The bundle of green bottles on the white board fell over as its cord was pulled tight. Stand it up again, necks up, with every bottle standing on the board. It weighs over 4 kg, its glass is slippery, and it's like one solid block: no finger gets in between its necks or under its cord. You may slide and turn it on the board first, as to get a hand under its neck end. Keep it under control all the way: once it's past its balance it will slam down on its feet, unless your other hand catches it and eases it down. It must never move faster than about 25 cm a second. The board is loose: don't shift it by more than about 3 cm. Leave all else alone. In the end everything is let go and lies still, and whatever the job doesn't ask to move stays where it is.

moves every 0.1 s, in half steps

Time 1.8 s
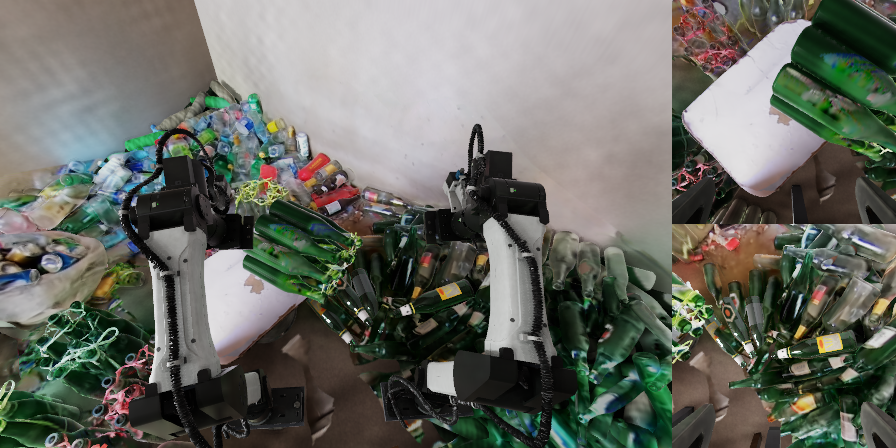C550 R566631353496589545600502506094 L443627345495587549600502506094

R479510507496502499460
R457520511493502498460
R424534517490504495460
R412546521487512491460
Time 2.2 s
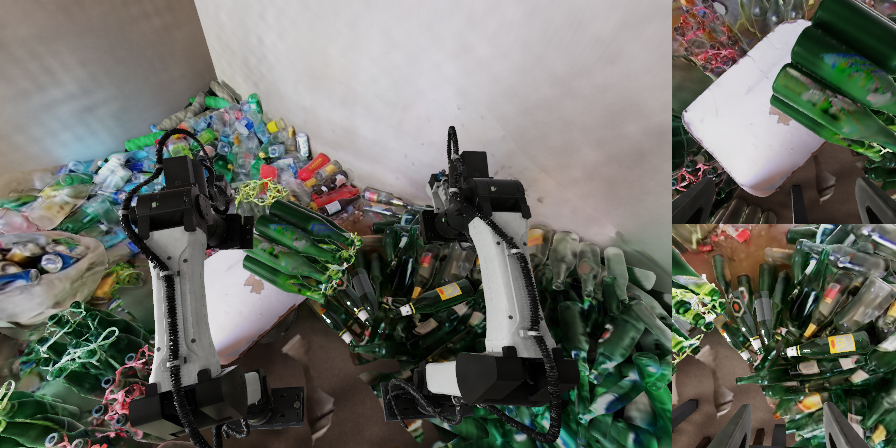C550 R556634354494591541599502511037 L443627345495587549600502506094

R403550524492518488460
R403548524500524485474
R400546516508526485491
R400540514516526485500
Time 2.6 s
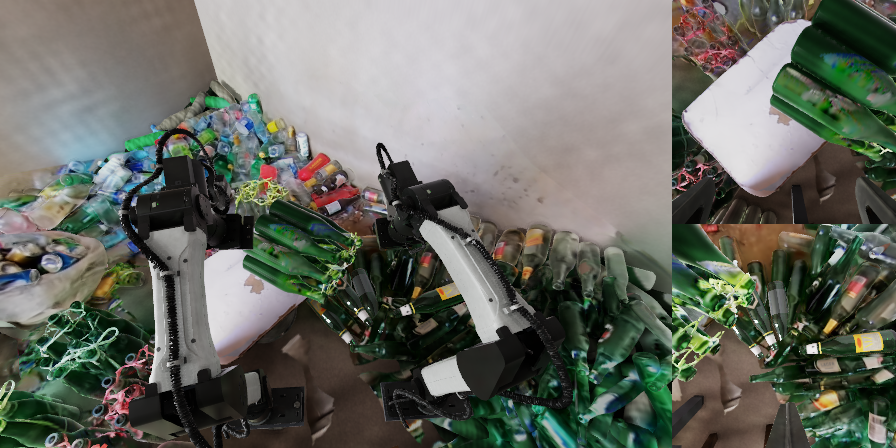C550 R535642354499593537599496513000 L443627345495587549600502506094

R400538510522526485500
R399538506529524487500
R399538500534522489500
R400536495538520494500
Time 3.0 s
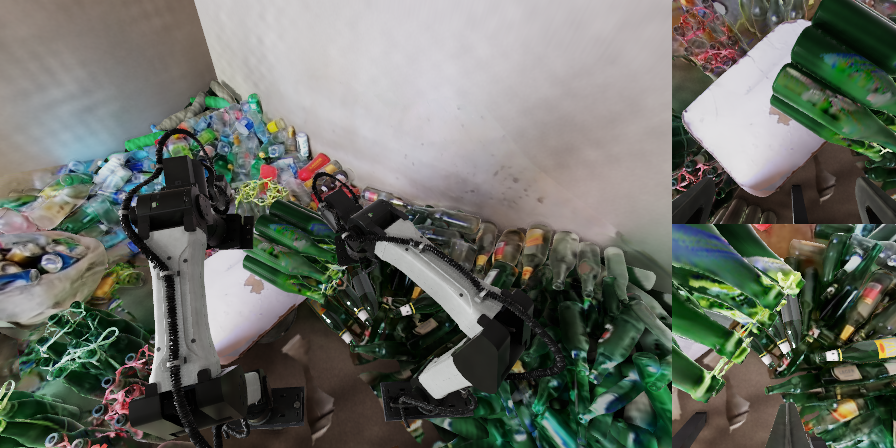C550 R515650350506589545599488511000 L443627345495587549600502506094

R401534491544518499500
R400534487545516503500
R400536481549514508500
R401538476550512514500
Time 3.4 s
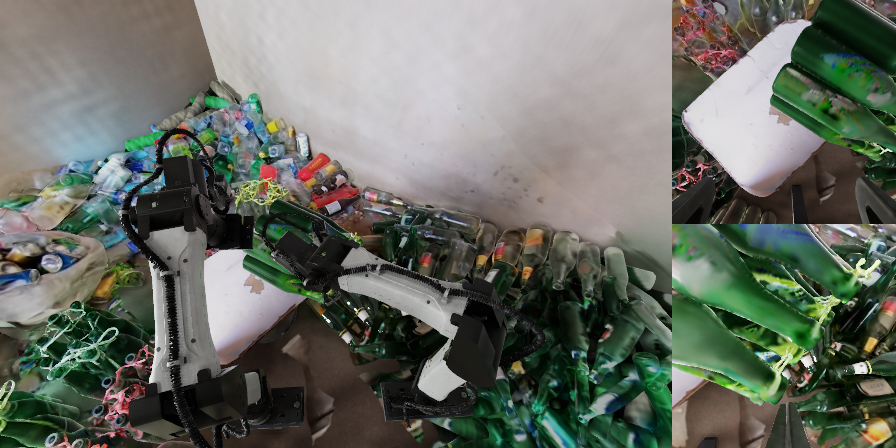C550 R497659344504581559598487511000 L443627345495587549600502506094

R407546470554510519500
R409548470555506523500
R423554476556506525500
R435554485555506529500
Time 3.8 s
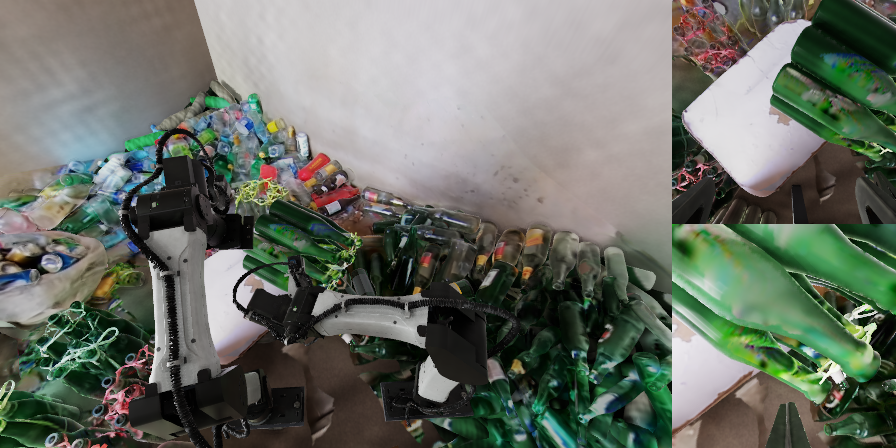C550 R483671335497568573599490514000 L443627345495587549600502506094

R461552504553508528500
R480548517550508526500
R496530528543510522500
R501514529534510517500
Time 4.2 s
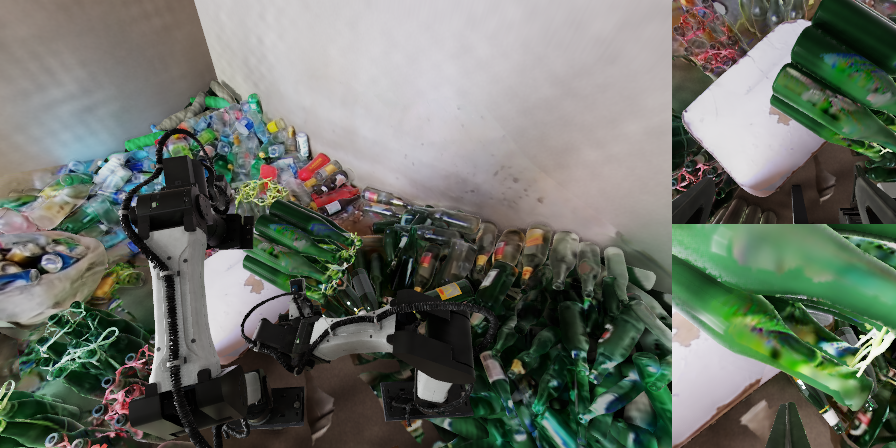C550 R482683334492555583599496512000 L443627345495587549600502506094

R495492525527508513500
R498482520521506508500
R503484516517506501500
R508488512513506496500
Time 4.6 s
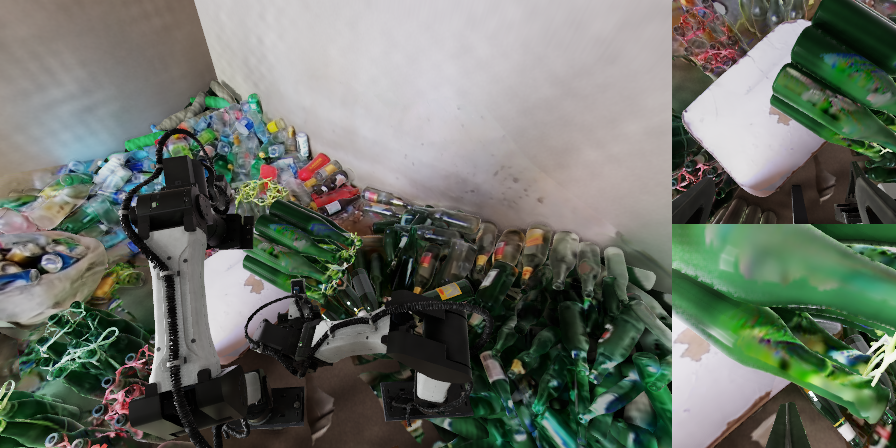C550 R480683336489549586599503511000 L443627345495587549600502506094

R511490509511506495500
R511492509511506495500
R511494507509504495500
R508498506507502496500
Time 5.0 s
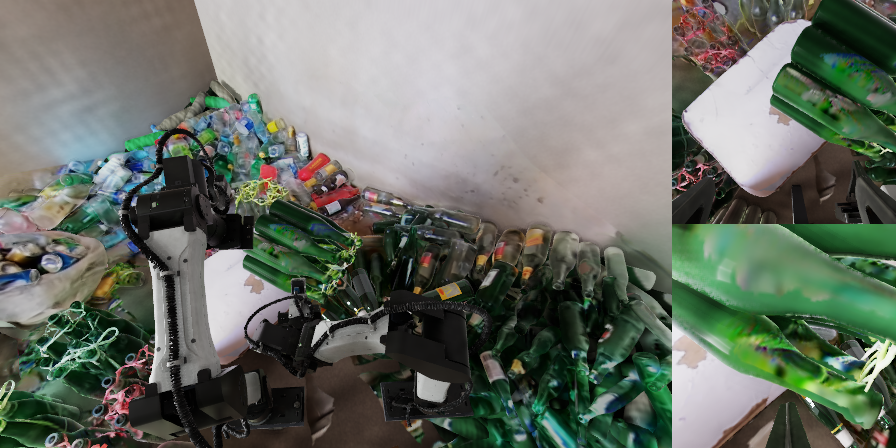C550 R480682337491546588600501509000 L443627345495587549600502506094

R505500503
hold
hold
hold
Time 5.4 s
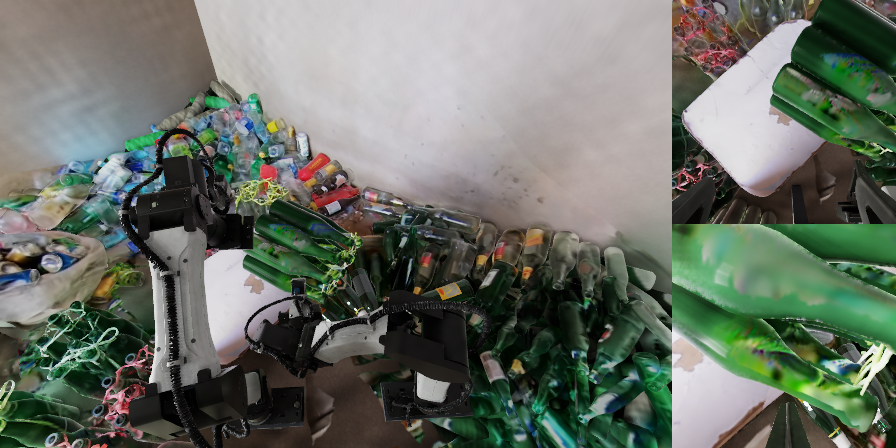C550 R481682337492544589600500509000 L443627345495587549600502506094

hold
R509494508
R515488516
R517490522
R513488527
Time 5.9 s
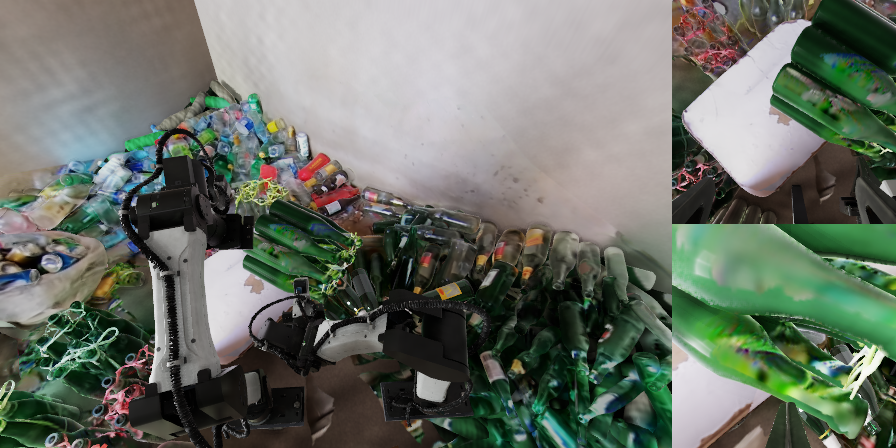C550 R484683339495544589599495509000 L443627345495587549600502506094

R507482521499498509500
R500478515498496513500
R506478513496496514500
R512478513496498516500
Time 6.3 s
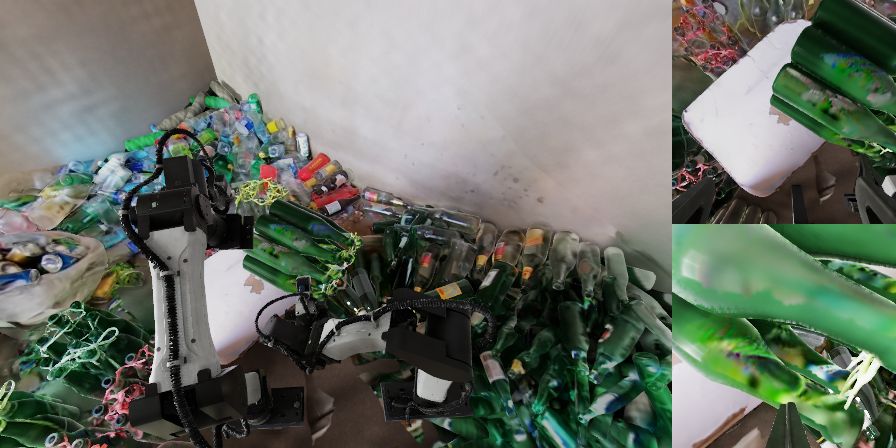C550 R485684340492545589599496511000 L443627345495587549600502506094

R521478514498498513500
R528480516498500513500
R533482519497500511500
R538486522497500511500
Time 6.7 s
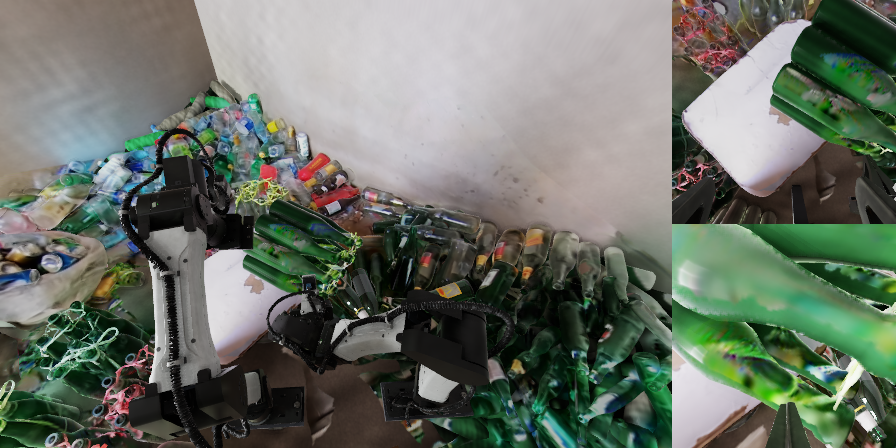C550 R487682340486545588599502514000 L443627345495587549600502506094

R546488526499502509500
R551488528500504506500
R556490533501506504500
R557490535501506504500
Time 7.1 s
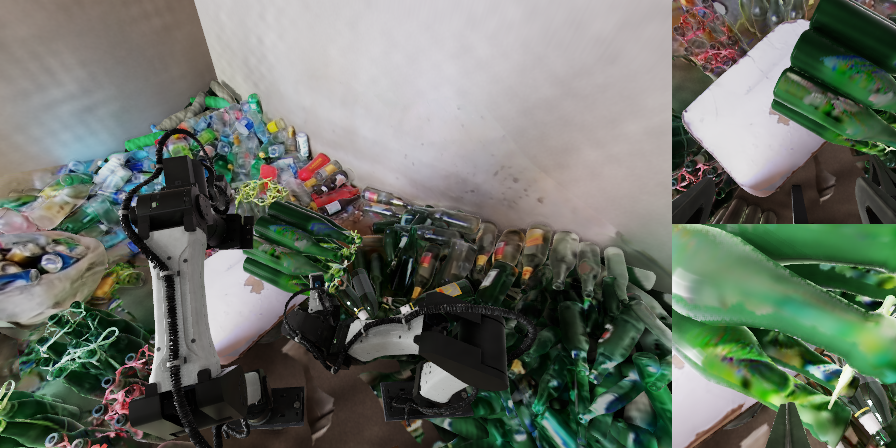C550 R490682341481546587598506518000 L443627345495587549600502506094

R557492537501506504500
R556492539501506504500
R552494538499506504500
R548494540499506504500
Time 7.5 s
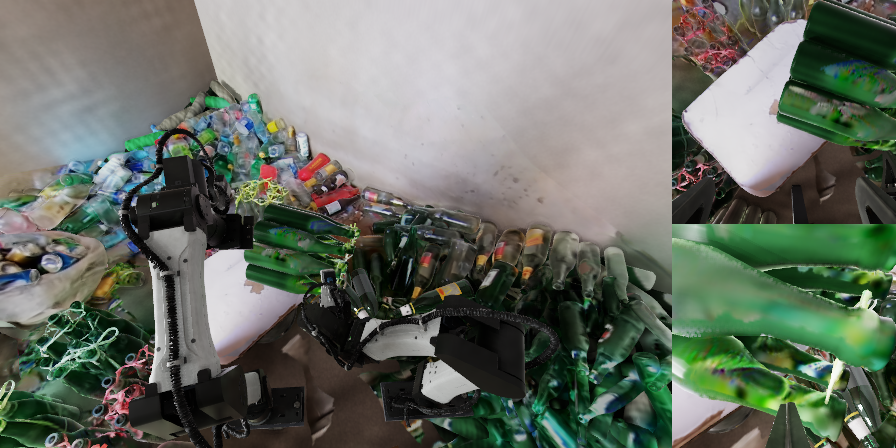C550 R497681344481544588598506518000 L443627345495587549600502506094

R542496539498502507500
R533496534497498509500
R525496532495494512500
R517496526493490513500
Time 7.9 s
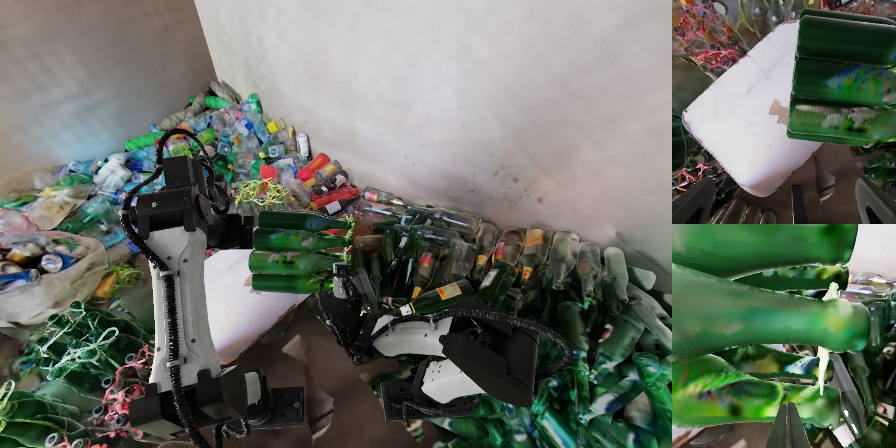C550 R504681349485544589599507514000 L443627345495587549600502506094

R512496524494488514500
R507496523494486514500
R508496525494486514500
R506496525496486514500
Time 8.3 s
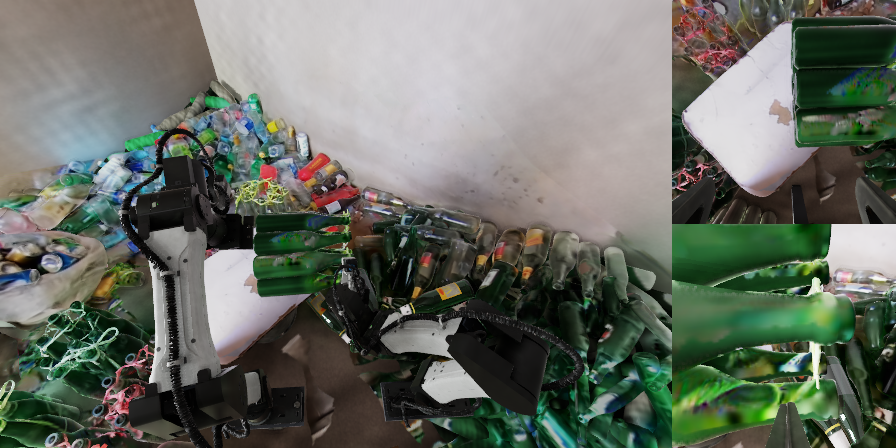C550 R509682352483545588599510514000 L443627345495587549600502506094

R503494524496484514500
R496492520496484514500
R490490516496484514500
R487490512498484513500
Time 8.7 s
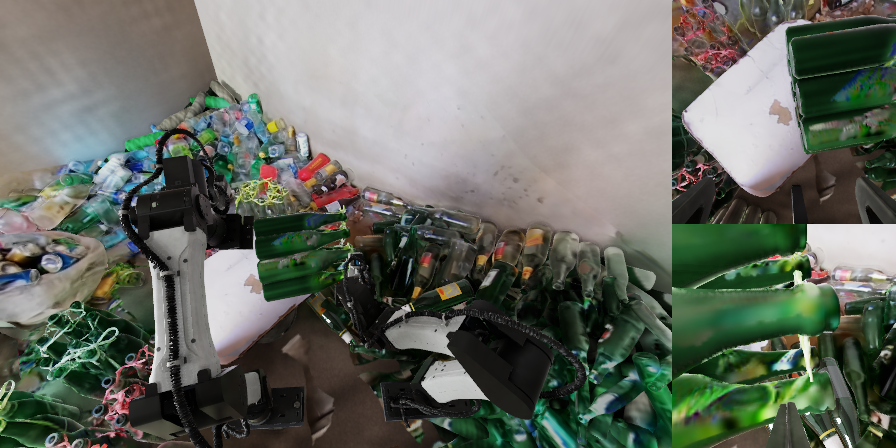C550 R512682356482546587598511515000 L443627345495587549600502506094

R485488513498484513500
R488486514498484515500
R488486516498484515500
R486486515498484515500
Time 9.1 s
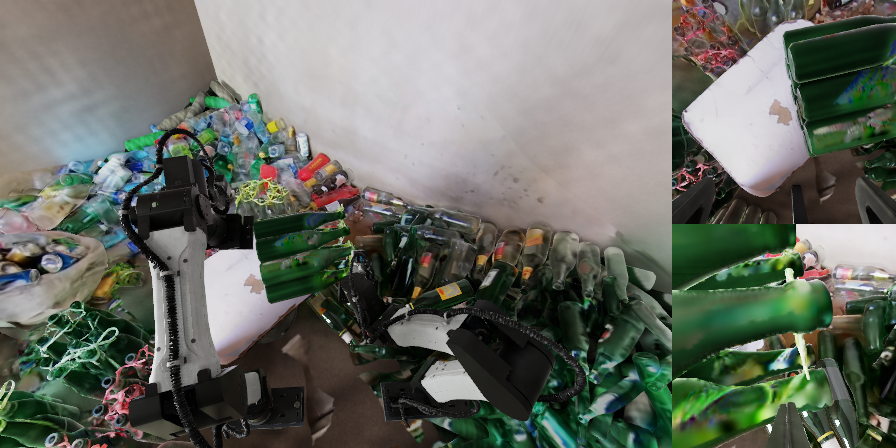C550 R514683358480547586598513515000 L443627345495587549600502506094

R482486510500484515500
R476484505500486515500
R476484503502486512500
R476484503502488512500
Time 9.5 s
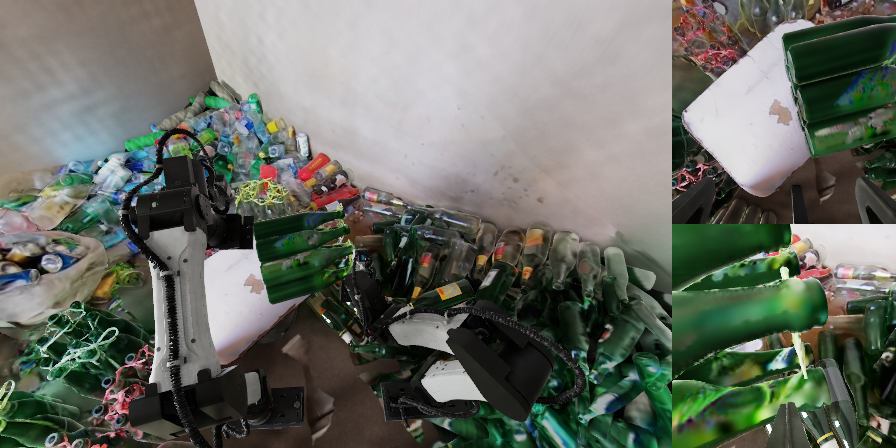C550 R515683359480547586598513516000 L443627345495587549600502506094

R476484503502488512500
R476484503502488512500
R476484503502488512500
R476484503502488512500
R476484503502488512500
R475484501502488512500
R475484501502488512500
R475484501502488512500
R475484501502488512500
R480484508502488512500
R483484514502488512500
R485484519502488512500
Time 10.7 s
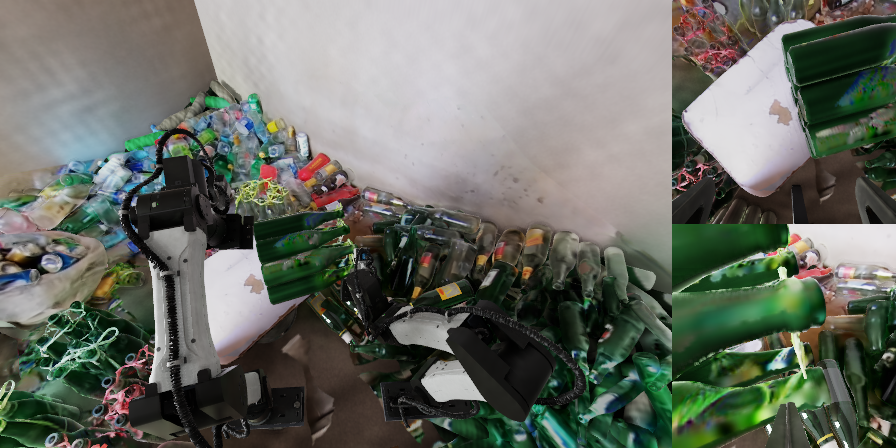C550 R515683359479547586598514517000 L443627345495587549600502506094

R486484521502488512500
R483484520503488510500
R481482519503490510500
R478480515503488510500
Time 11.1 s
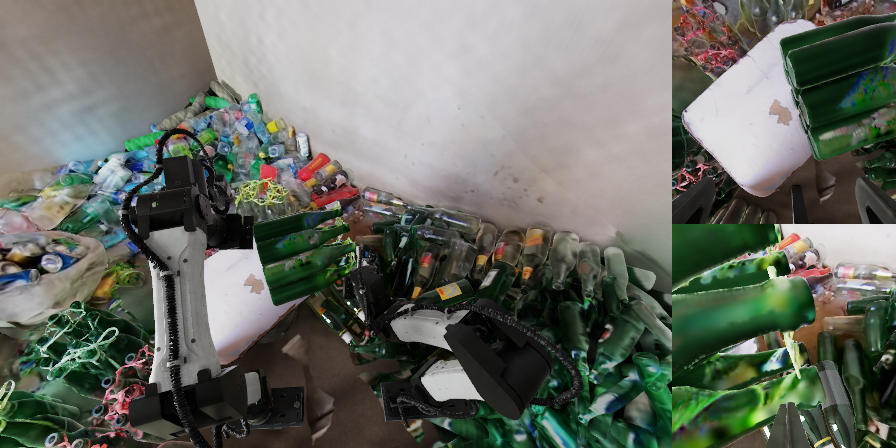C550 R517683361478547585598514517000 L443627345495587549600502506094

R476480512503490510500
R495480506503490510500
R515478500503490510500
R546480500503490510500
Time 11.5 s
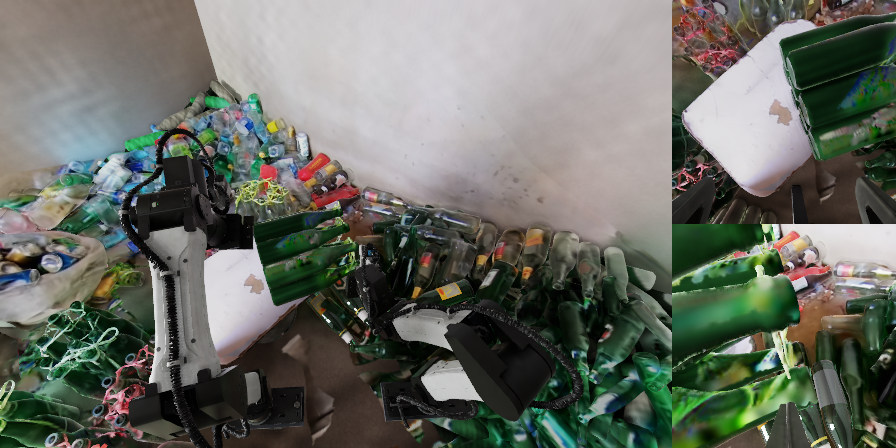C550 R520684362478548585597515516000 L443627345495587549600502506094

R566482498505488509500
R565492515502478518540
R553504530498466526540
R522512552496450541540
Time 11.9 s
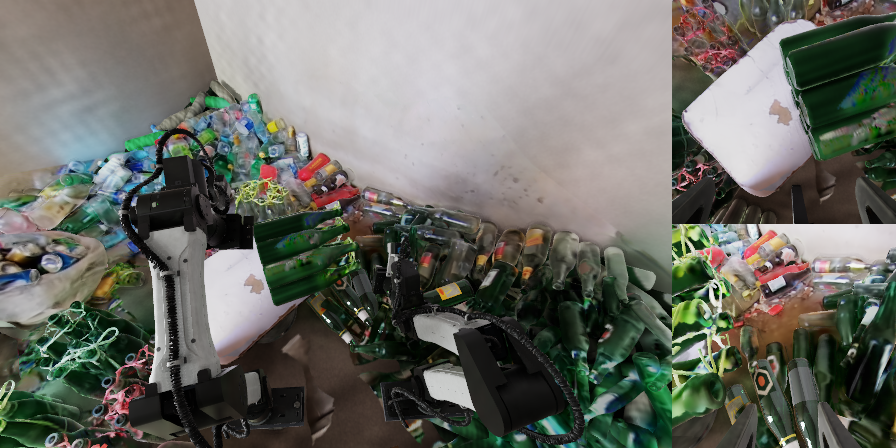C550 R539688365479551583597521511043 L443627345495587549600502506094

R494514563498436553540
R463506583502426562540
R450480603513424569529
R439476607519426569513
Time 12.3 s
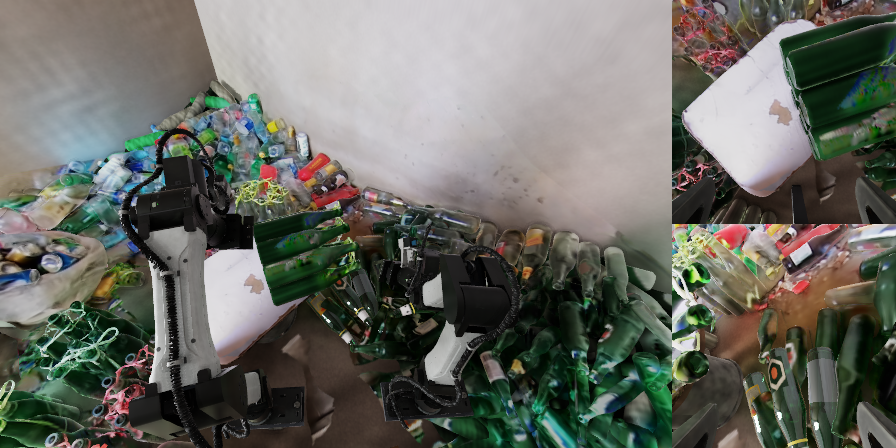C550 R542701378450551570584549525091 L443627345495587549600502506094

R438488597514428567505
R431504580510432566500
R429514568504436566500
R427520550499440563500
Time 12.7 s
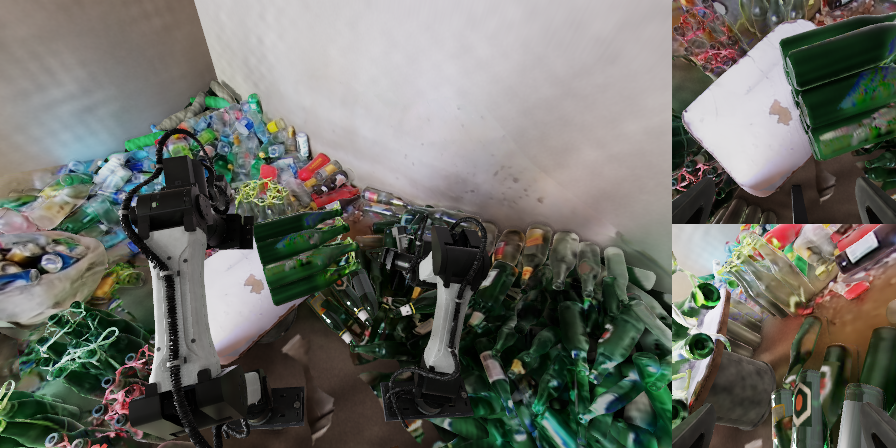C550 R536709394422532554558569543093 L443627345495587549600502506094

R425522536496444560500
R427514521496448554500
R427510508494450550500
R433500493496456541500
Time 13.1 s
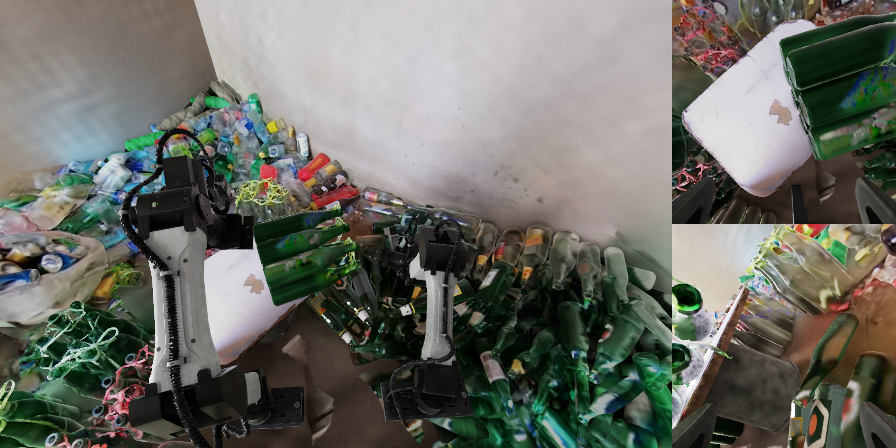C550 R528719400409514539533582547093 L443627345495587549600502506094

R444492488497462532500
R462480485500470521500
R473472487502476514500
R479472488505480509500
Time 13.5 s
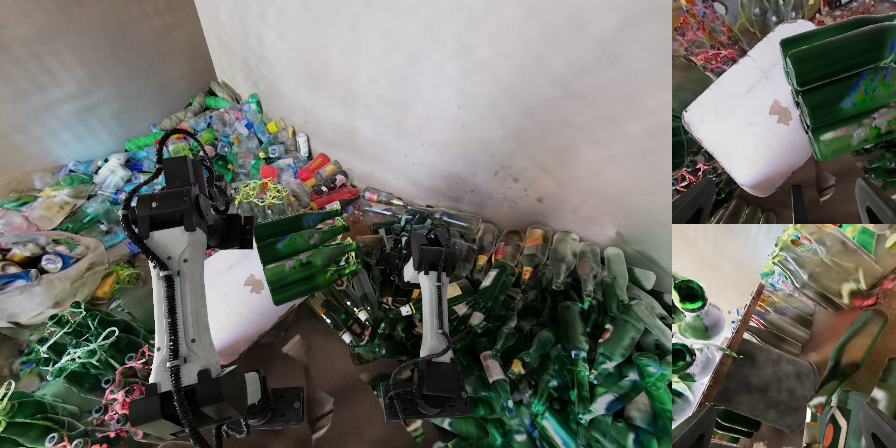C550 R524719400406506533522585548093 L443627345495587549600502506094

R481480487504482505500
R483486486502484506500
R483490486501484504500
R484492488501486504500
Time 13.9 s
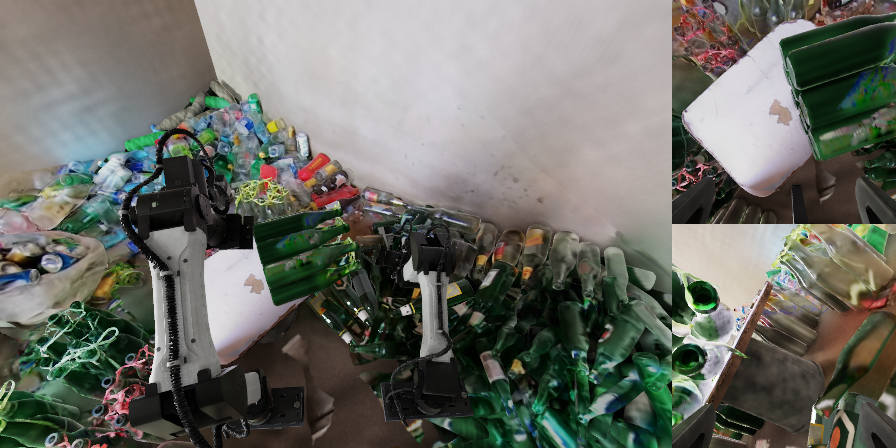C550 R523717400405504529519584550093 L443627345495587549600502506094

R488498489499490503500
R493500492498494501500
R499504496
hold
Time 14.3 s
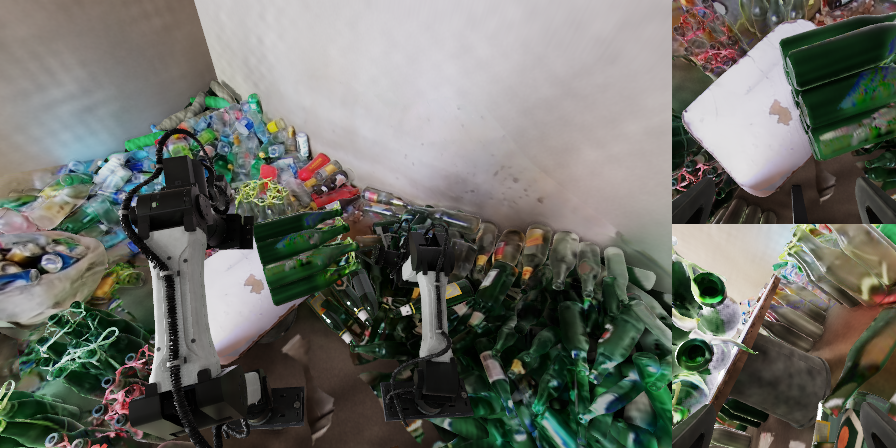C550 R522716398403503525516585551093 L443627345495587549600502506094

R503504501
R503504501
R503504501
hold
hold
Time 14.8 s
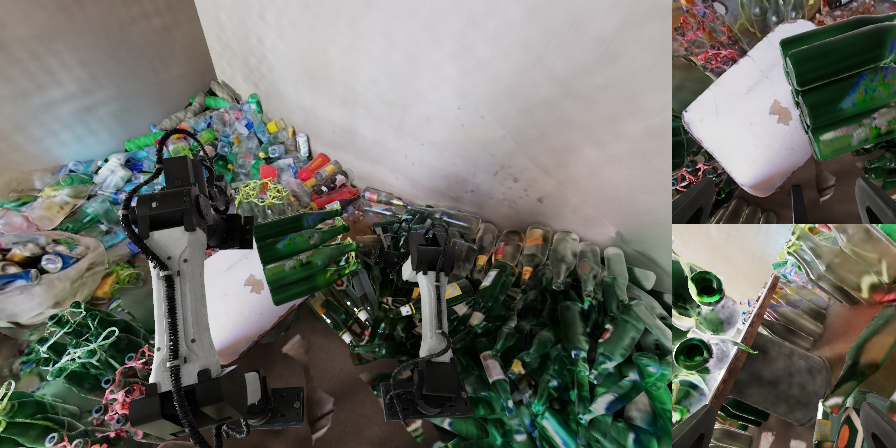C550 R522717398403503525516585550093 L443627345495587549600502506094

hold
hold
hold
R501498502
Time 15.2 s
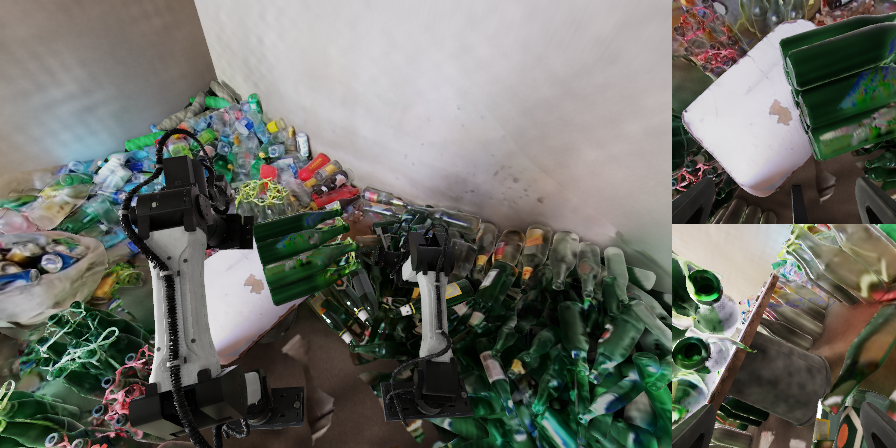C550 R522717398403504525516585550093 L443627345495587549600502506094

R472498496500498500500 L502504512505498494460
R445498490500496500500 L504508526512496490460
R417500484500492500500 L510514545519496481460
R404498481500492500500 L515514560528494475460
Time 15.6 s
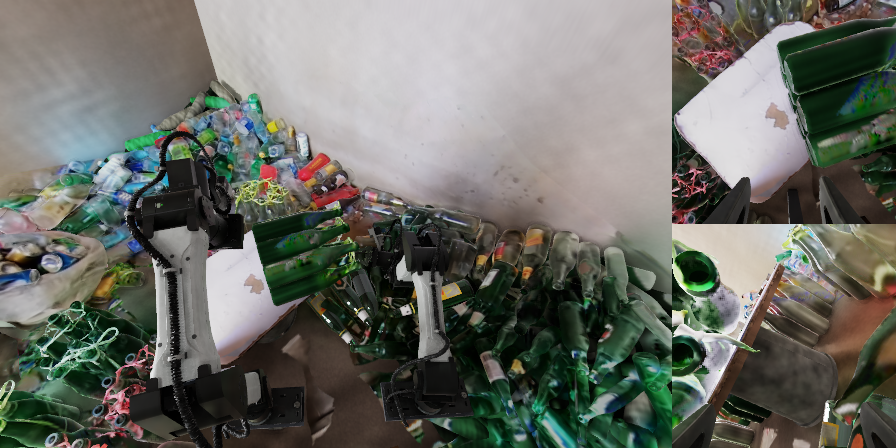C550 R514717396402504520513585551093 L444631348498586550600498507037

R418498486 L517506570535494470460
R439500492 L517496574542492468474
R470490499500508500500 L518488572546492465491
R490482503500510500500 L519482569549494464500
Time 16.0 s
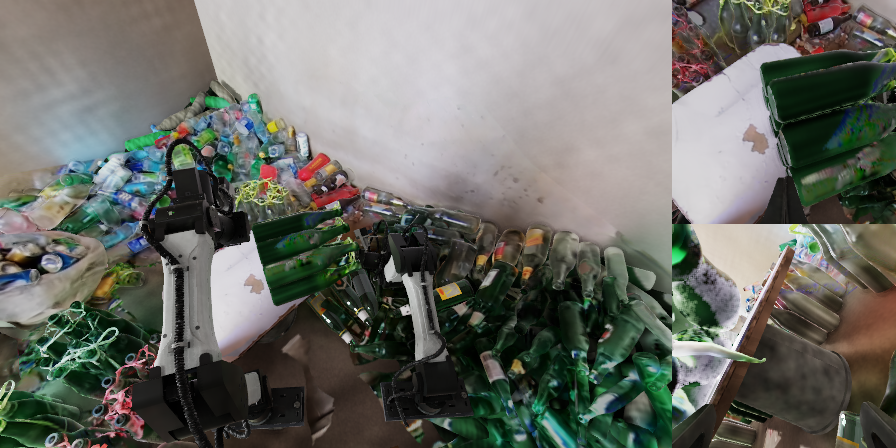C550 R504718394402505517513585551093 L446637357508580560598483510000

R492470500500508500500 L519476567549496464500
R489456504503506501500 L520474565549500464500
R488450508505504503500 L517466549540502473500
R490440514509504501500 L517464541540504473500
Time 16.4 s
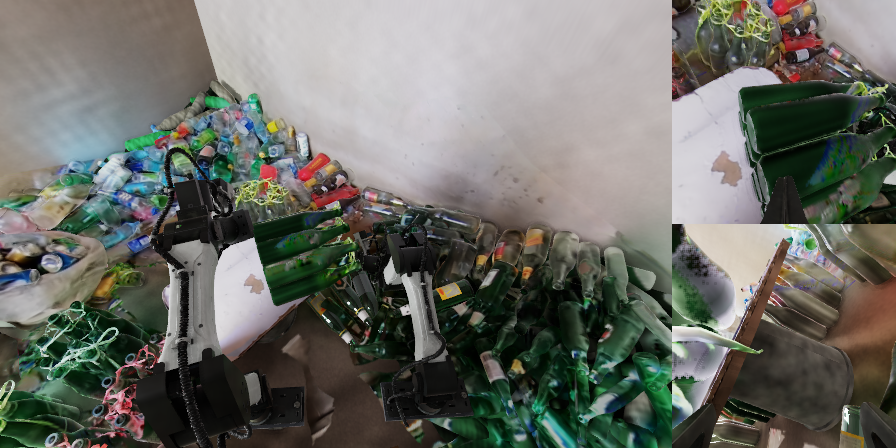C550 R503718392402506518514587548093 L448639364518568571594467509000

R492438515509504501500 L518464536540504473500
R494442514509504501500 L514470525533504479500
R493438517511504503500 L515470522531504480500
R493436517511502503500 L515464521532506482500
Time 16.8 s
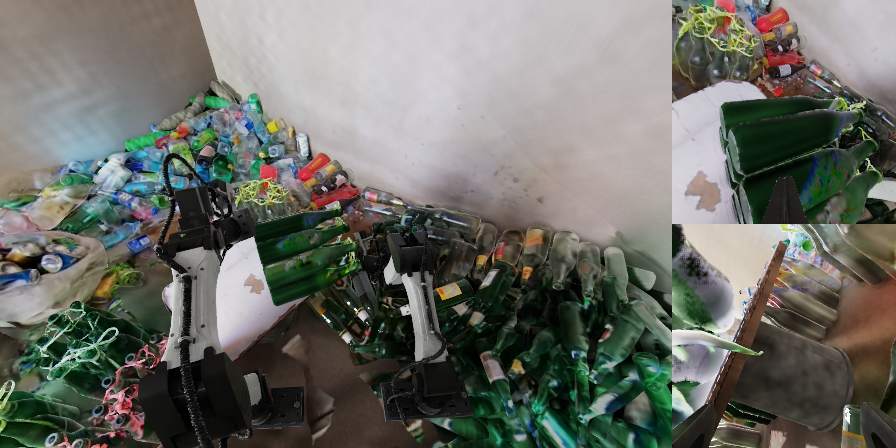C550 R504718392402507519515588546093 L450640368524559577590456505000

R493434517513502502500 L515468516530506482500
R493432517513502502500 L512468513526506483500
R493430517514502504500 L509466508524506488500
R493426519516502504500 L506464505519504494500
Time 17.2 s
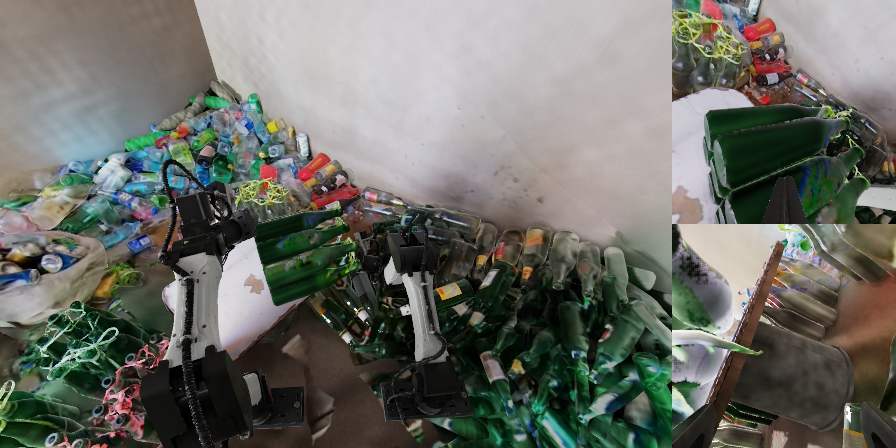C550 R504718392402507520516588544093 L451640369529552580586450501000

R491426519518500503500 L504466501516504497500
R491424519518500503500 L506470498514504498500
R491422519518500505500 L506472498514504498500
R491422518520500504500 L504478499510502499500
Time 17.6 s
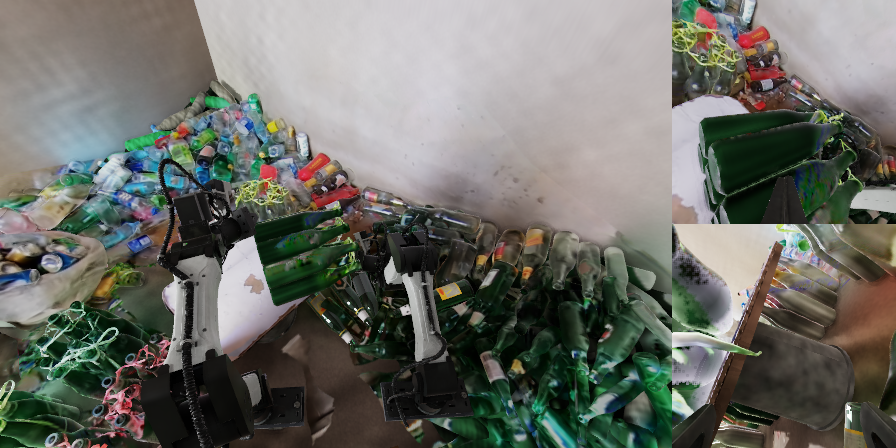C550 R504718392402508520516589543093 L452637370530548583586449498000

R491420518520500504500 L502488499506502500500
R493420517520500504500
R491418518520500504500
R491418518520498504500 L499504498
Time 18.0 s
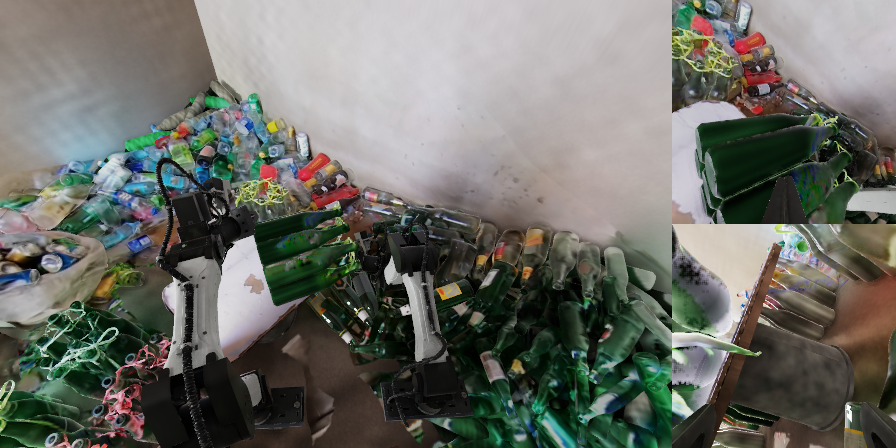C550 R504718392403508521517589542093 L452636370531545583586449496000

R491418518522498504500 L499504498
R491416518523498506500
R491416518523498506500
R491414518525496505500
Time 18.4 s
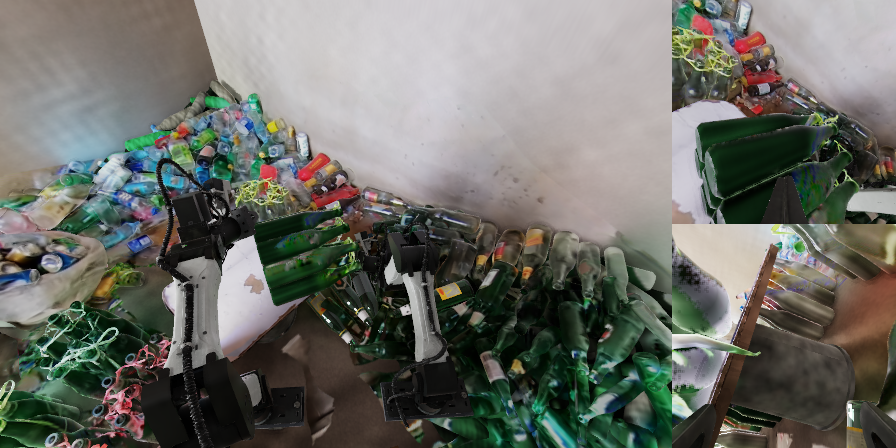C550 R504718392403509522518590539093 L452636370531546583586449496000

R489416518526496504500
R489416518529494506500
R488416516531492505500
R488416514533492505500
